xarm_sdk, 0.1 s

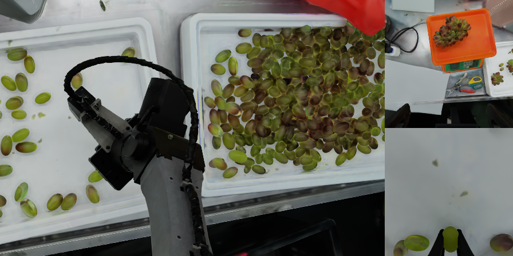R 309 -340 30, -1 1 -100, 64 -77 -1, 16. L 275 254 385, 47 -1 -88, 0 -100 2, 93. Camera 377 -51 1054, -4 -38 -92, -4 -92 39
right.set_servo_cartesian([309.3, -340.0, 29.6, -179.2, 0.4, 39.9])
right.set_gripper_position(149)
left.set_servo_cartesian([275.3, 253.7, 385.2, 178.9, -28.0, 0.6])
left.set_gripper_position(850)

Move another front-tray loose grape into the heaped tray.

right.set_servo_cartesian([311.2, -341.2, 46.2, -180.2, -0.1, 39.9])
right.set_gripper_position(144)
left.set_servo_cartesian([275.2, 253.5, 385.2, 178.9, -28.0, 0.6])
